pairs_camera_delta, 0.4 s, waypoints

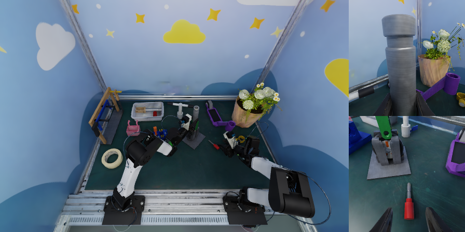R 293 168 886, -56 -20 81, 77 -48 41, 43. L 123 14 866, 66 -70 27, 73 52 -44, 31. Camera 870, 0 -65 -76

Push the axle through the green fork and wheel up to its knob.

R: position x=+0 y=-1 z=+0 rotation rx=-0.3 ry=-0.2 rz=-0.5 grip=-1 | L: position x=+0 y=+32 z=+38 rotation rx=-6.0 ry=-4.7 rz=+4.5 grip=-10
